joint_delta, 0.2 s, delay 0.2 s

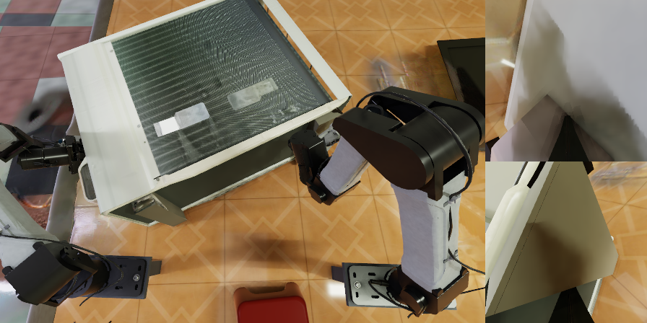R joints 34 134 36 59 34 68, 382 -168 257, 85 -10 -52, -45 -67 -60, 0. L joints 47 167 107 -61 53 7, 345 478 178, 37 -78 -52, 64 -19 74, 0. Camera 54 0 887, 36 2 -93, 3 -100 -1

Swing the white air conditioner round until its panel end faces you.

R435498515511624490500 L454536439436464500500
